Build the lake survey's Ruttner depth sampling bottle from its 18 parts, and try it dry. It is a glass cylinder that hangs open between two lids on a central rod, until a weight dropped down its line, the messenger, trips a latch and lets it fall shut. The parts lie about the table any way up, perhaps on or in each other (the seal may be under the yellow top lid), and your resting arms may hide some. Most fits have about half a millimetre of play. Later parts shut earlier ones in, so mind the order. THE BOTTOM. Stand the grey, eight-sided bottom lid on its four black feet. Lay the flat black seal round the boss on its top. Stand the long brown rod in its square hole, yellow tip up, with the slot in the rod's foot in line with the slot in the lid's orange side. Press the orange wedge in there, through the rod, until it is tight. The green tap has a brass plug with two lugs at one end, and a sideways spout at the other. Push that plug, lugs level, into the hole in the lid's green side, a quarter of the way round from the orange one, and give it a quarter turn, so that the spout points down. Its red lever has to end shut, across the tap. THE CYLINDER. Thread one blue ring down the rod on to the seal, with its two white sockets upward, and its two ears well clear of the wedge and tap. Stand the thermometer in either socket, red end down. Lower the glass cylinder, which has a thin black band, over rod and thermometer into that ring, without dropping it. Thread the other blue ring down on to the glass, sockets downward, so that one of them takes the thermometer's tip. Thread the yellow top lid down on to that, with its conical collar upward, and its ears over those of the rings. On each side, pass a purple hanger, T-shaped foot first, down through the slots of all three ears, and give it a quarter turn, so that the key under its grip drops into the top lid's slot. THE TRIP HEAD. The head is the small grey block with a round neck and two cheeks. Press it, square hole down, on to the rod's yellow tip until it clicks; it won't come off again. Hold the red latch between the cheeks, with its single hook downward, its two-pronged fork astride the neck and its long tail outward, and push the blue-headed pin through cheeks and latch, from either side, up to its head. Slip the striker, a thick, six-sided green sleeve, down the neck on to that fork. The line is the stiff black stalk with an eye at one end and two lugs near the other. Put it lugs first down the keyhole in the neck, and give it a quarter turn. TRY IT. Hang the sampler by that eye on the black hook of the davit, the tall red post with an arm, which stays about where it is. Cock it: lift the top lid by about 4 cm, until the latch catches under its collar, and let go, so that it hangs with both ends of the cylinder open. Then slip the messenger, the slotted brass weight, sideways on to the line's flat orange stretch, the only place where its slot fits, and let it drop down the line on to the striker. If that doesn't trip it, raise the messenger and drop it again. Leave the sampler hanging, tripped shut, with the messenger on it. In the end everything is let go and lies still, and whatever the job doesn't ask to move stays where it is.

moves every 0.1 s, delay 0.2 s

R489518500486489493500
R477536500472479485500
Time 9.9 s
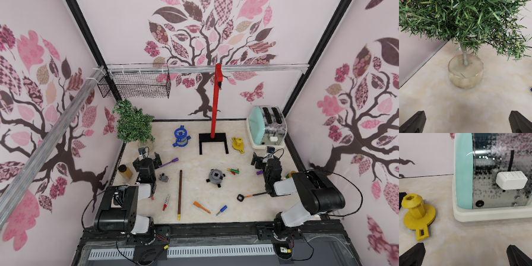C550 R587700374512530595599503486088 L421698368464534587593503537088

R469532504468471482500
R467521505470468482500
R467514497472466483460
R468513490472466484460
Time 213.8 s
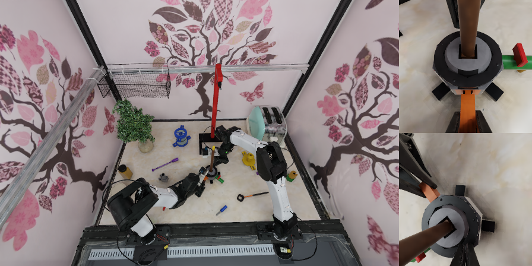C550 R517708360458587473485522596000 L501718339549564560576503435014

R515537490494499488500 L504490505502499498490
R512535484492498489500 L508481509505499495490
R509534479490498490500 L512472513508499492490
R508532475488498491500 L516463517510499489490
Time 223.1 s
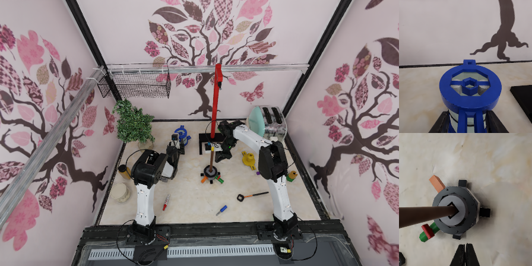C550 R521701362459587472485524596000 L464702402507515599600503492038

L502500500500501500477
L501500500500501500476
L501500500500501500476
hold
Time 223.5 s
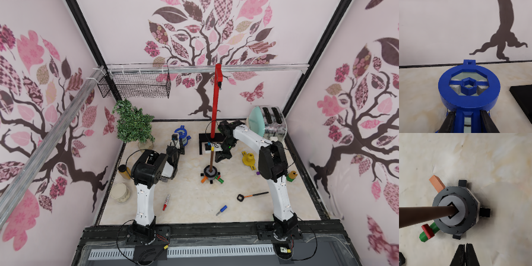C550 R521701362459587472485524596000 L464702402508515599600503492024

hold
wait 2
R491489519511499511500 L501497499498500500490
R482479539522498523500 L502493499497501500490
R483464550530498531540 L506488499496503496490
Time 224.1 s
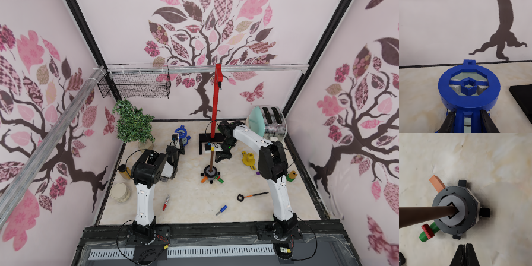C550 R521701363458587472485523596000 L464702403508515599600503491024

R487449551534497535540 L510482499495505492490
R491431545538496536525 L514484500493508488490
R492419539540495536500 L517486501491510484490
R494414526541493534500 L523479498488513477490
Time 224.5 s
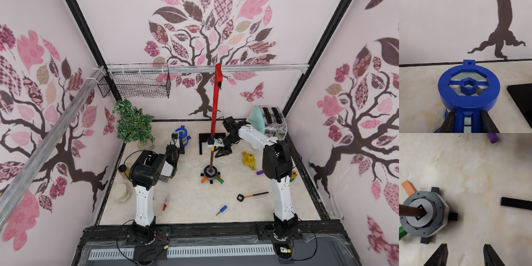C550 R519697376439579491484499599038 L465701402510518598599501489024

R495412517542492532500 L528471493484516471490
R496410505543491530500 L532457488482517466490
R497407495545491529500 L533444486483517463490
R498404483546490527500 L531435482483516461490
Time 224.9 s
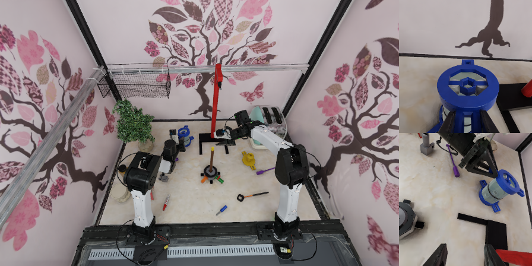C550 R520678384419557513488462592039 L469698402524528593596480481024

R499403474547490526500 L527432479482515461490
R499407465547490524500 L526431472480515462490
R499413457546490523500 L524432467478515463490
R495430457539491519500 L520432460475514465490
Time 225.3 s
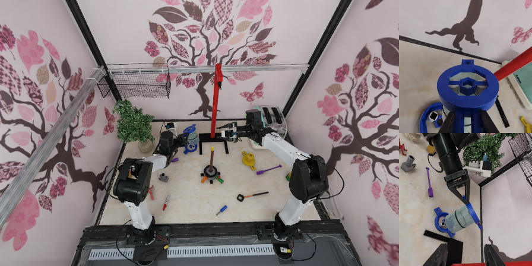C550 R520656380407529524495428569039 L478684397548533581580445476024

R489444458532492515500 L518431456474514466490
R486459465523493511500 L516430449473514467490
R484471469516493508500 L515430444472514468490
R490478478511496506500 L514431438470515469490
